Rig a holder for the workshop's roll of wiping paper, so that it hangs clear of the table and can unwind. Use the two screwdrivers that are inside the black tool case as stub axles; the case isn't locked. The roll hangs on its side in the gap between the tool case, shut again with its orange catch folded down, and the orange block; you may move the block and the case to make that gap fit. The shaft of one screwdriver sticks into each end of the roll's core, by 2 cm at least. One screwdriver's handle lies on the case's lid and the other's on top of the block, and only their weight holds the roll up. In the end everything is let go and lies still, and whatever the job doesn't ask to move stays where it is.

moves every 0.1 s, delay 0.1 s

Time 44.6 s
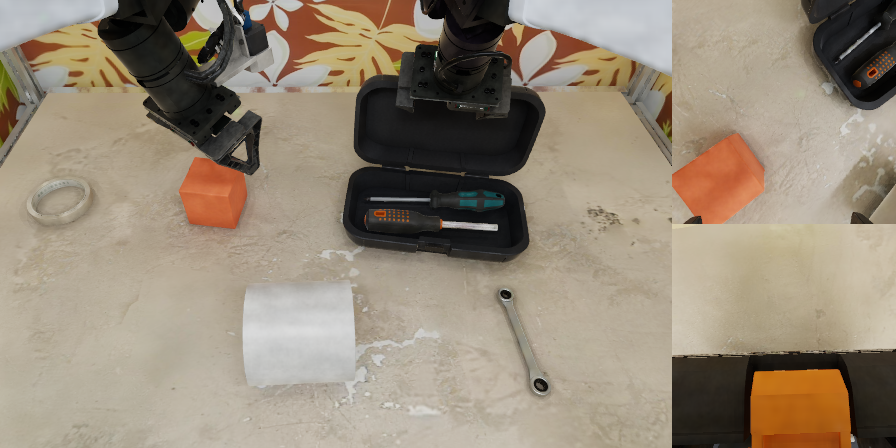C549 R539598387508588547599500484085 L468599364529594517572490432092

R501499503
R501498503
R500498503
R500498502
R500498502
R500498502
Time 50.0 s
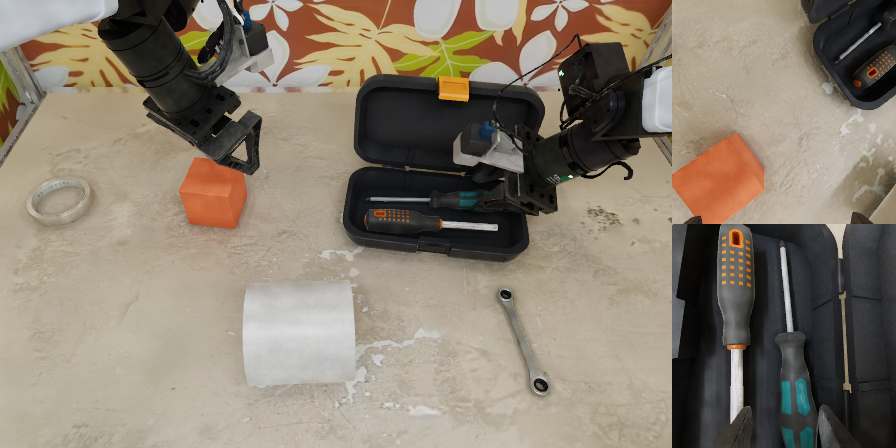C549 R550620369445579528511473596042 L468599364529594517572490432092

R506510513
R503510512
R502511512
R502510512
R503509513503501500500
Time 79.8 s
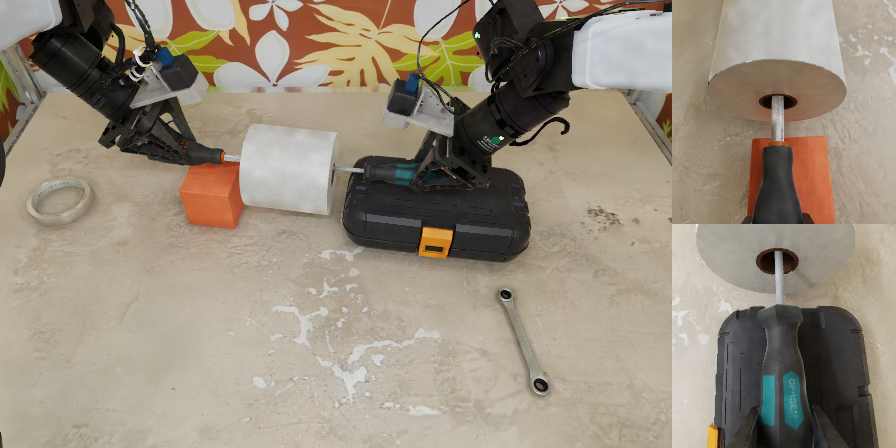C549 R526610366443581514517495598032 L451609376559580500486511402030

hold
hold
hold
hold
hold
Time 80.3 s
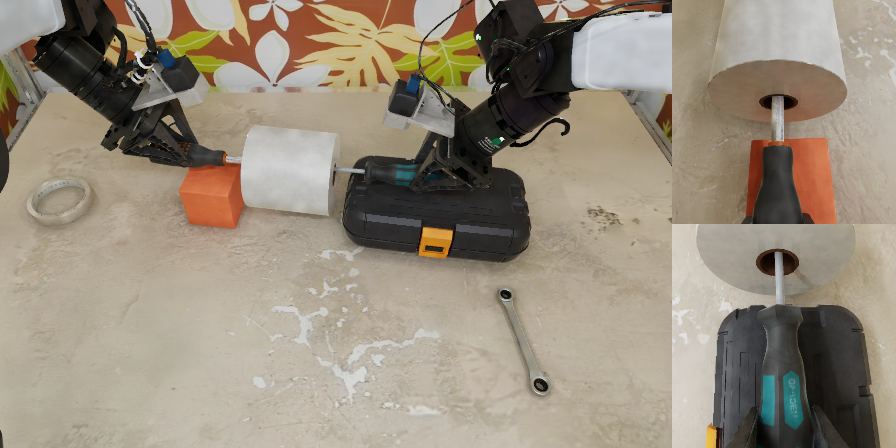C549 R526610366442581514517496598032 L452610376560580500486510402030

R500501501 L500501500
R500503502 L500504500502500500490
R499505502 L499506500
R500507502 L500508499
R500506502 L498506500
R500506502 L498505500
R500505501 L497503500
R500506500 L497504500
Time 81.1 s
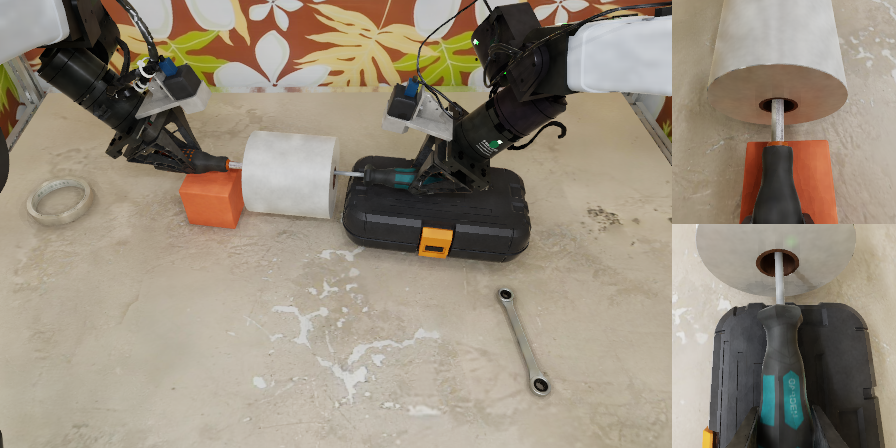C549 R526612366443581513517496598032 L452613375562579499486510401030

R500506500 L496503500502500503490
R500505500 L496502500502500503490
R500504500 L496501500502500503490
R500504499 L496501500501500503490
R500504499 L496501499501500503490
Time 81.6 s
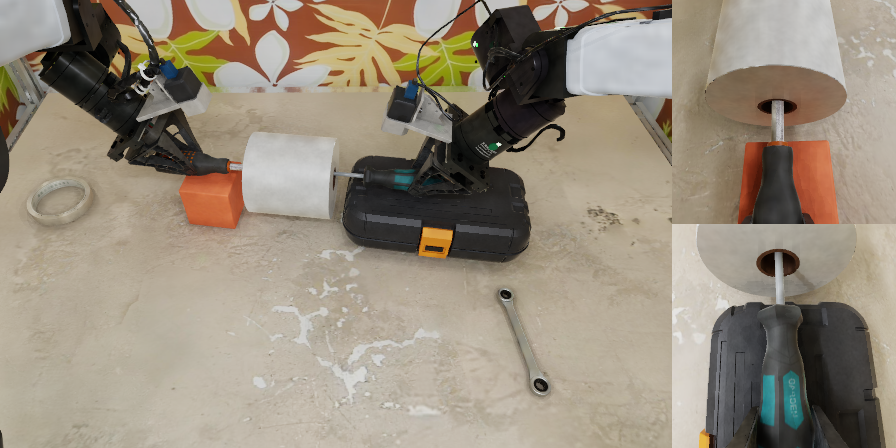C549 R526612366442581513517496598032 L452613375562578499486510401030

R501504499 L496501499501500503490
R501503499 L496501499501500503490
R501502498 L496501499501500503490
R501501498 L496500499
R501501498 L496500500
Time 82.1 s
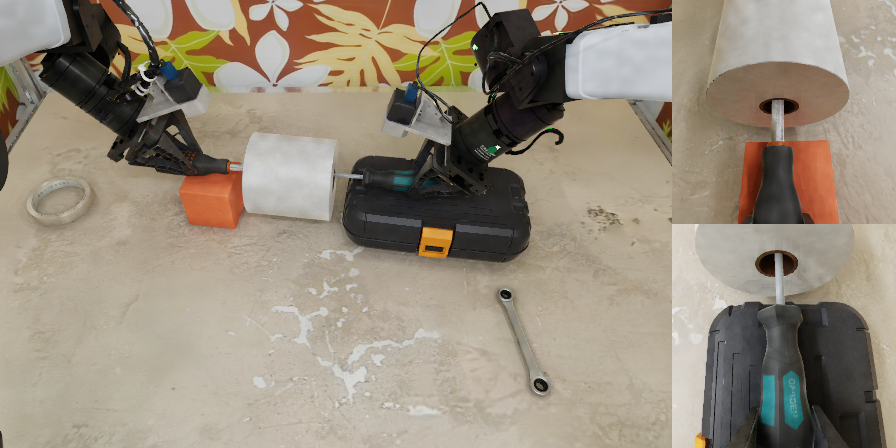C549 R526613367442580514517495598032 L452614375562578500486510401030

L497500499
L498500499
hold
hold
hold
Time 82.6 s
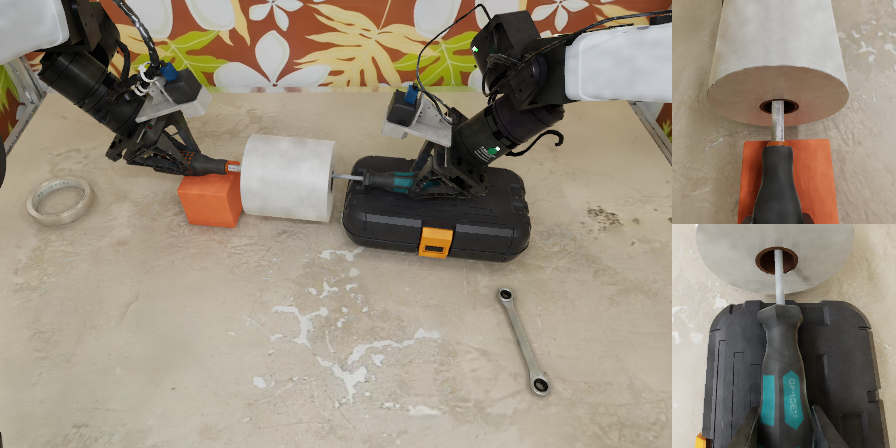C549 R526614366442580514517495598032 L452614375561579500486511402030

hold
R500500499
R500501499
R500501500500500499521 L499500500500500500523
R500500500500500499521 L500500500500500500523
R500500500501500499515 L500500500500500499516
hold
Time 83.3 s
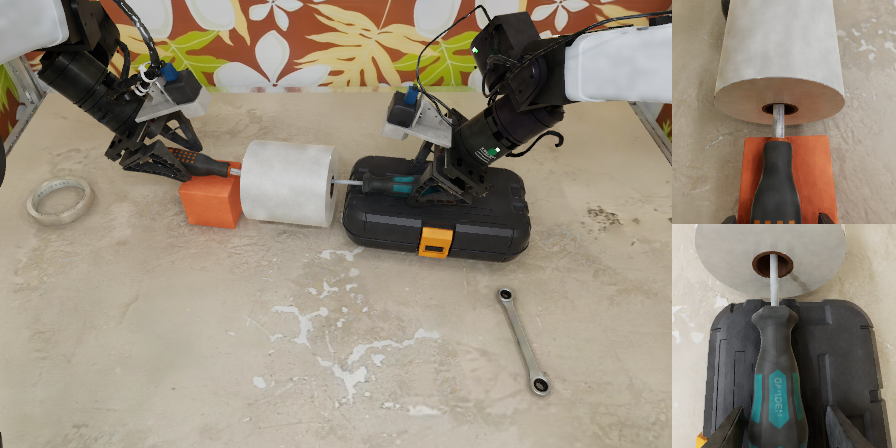C549 R526614366442580514517495598052 L452614375560580500486511402051

hold
hold
R505492497499500499500 L499491499499500499500
R509484494 L496483497
R513472492503500498500 L493476504502495499500
R516462493508500497500 L490473511506491500500
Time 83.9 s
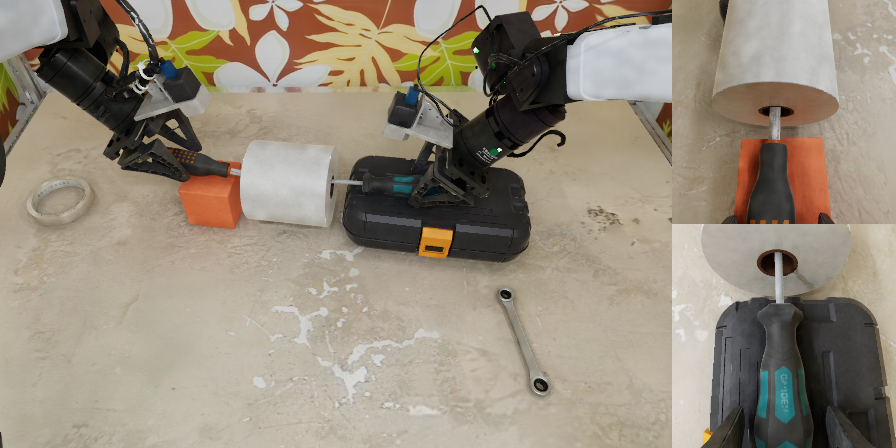C549 R527613365442581513517496599052 L452612374560580499486509401051

R518458491513500497500 L484469514510483500500
R519463486514500496500 L480468515514476500500
R516475485510500496500 L480470512514475500500
R513482489508501497500 L481471514515477500500
R509492496505501498500 L485477514513483501500
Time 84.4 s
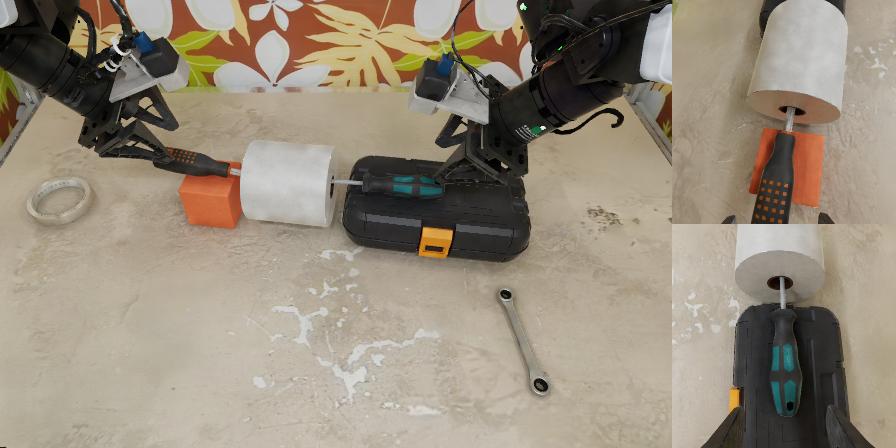C549 R532597360443578525516481597052 L447601373558579518506517402051

R507499498 L488484511510488501500
R505501502 L491492511506492501500
R504501503 L493497511505495501500
R504501503 L493499511504496501500
R504500504 L494500510503497501500
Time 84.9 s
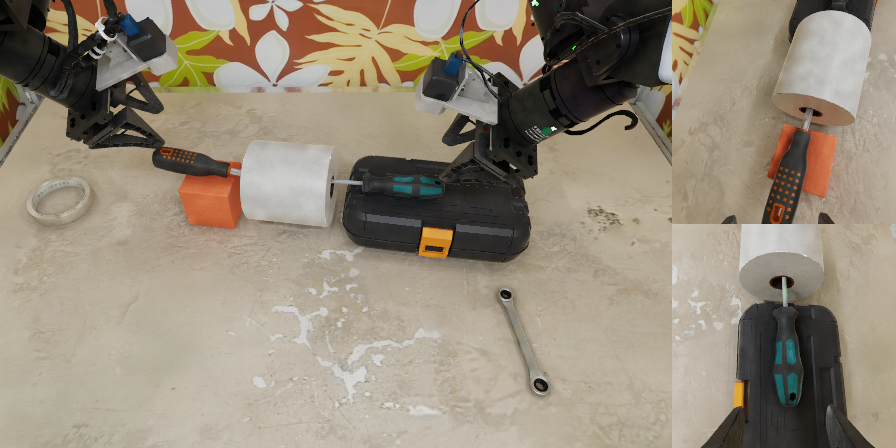C549 R533595359443578527516479596052 L445596373555578529517524404051

R503500503 L494498509504498501500
R502500502 L494497509504498501500
L495498508503498501500
L496498506
L499499503
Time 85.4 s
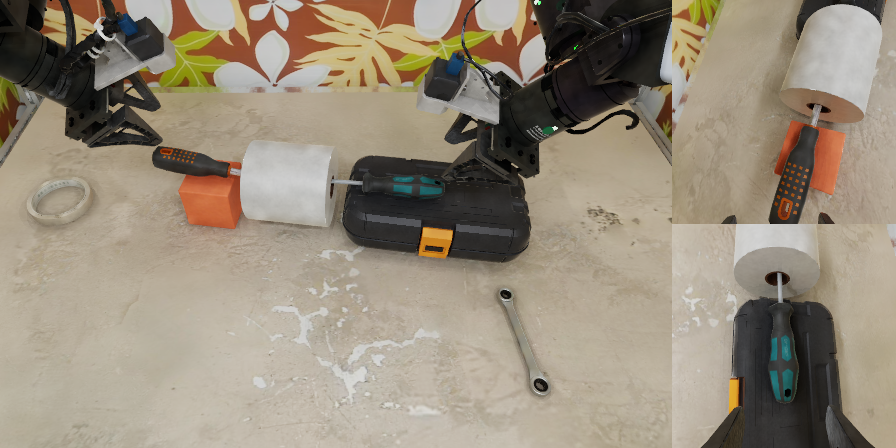C549 R534595359444578528517477596052 L444596375554578532519526405051

L499499502
hold
hold
hold
hold
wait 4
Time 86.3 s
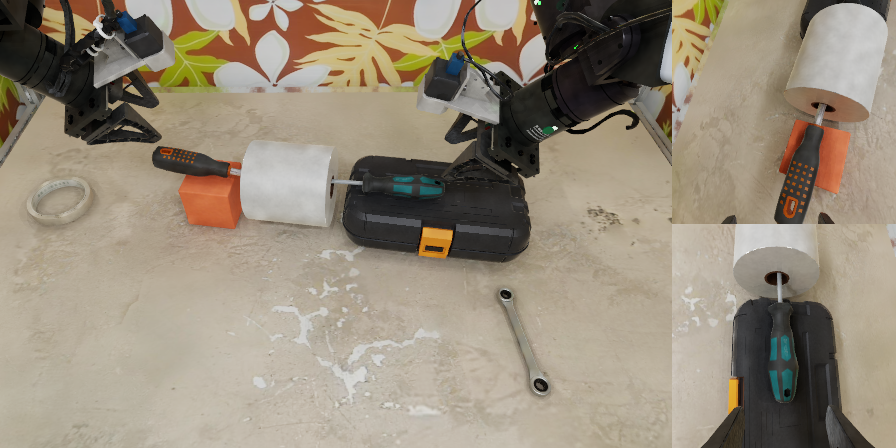C549 R534595359445578528517477596052 L443595375554577533519527406051

hold
hold
hold
hold
hold
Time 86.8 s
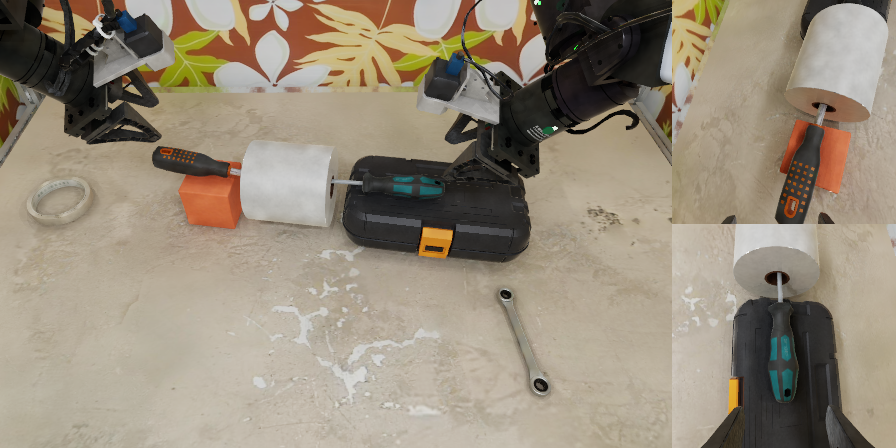C549 R534595359445578528517477596052 L443595376554577534519527406051

done
